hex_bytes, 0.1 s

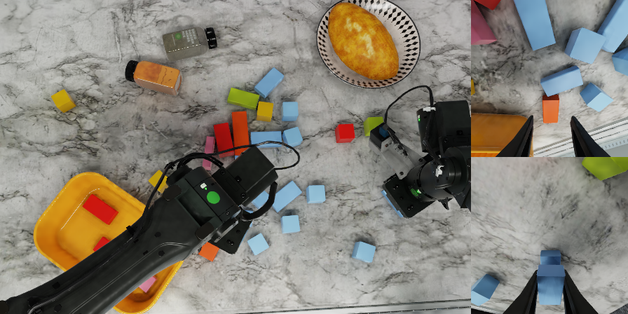R 294 706 122, 0 100 7, 84 -4 55, 28. L -28 687 57, 5 100 -3, 88 -5 -46, 46. Camera 749, 0 97 25, 100 0 0

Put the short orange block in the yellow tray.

800800800800800800FFF8008008008008008007BD
